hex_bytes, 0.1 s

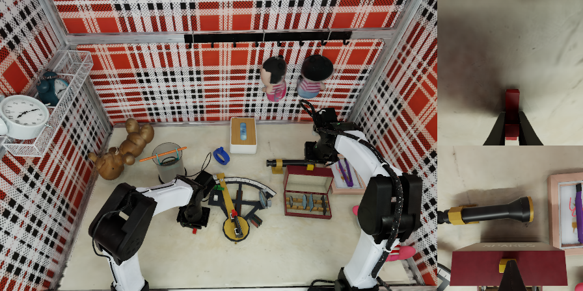R 335 750 555, 4 95 32, 99 0 -10, 0. L -93 884 364, 0 100 -4, 98 -1 -18, 12. Camera 898, -1 77 64, 100 1 0

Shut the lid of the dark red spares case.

8017FA85D800800800FFF800800800800800800BCA
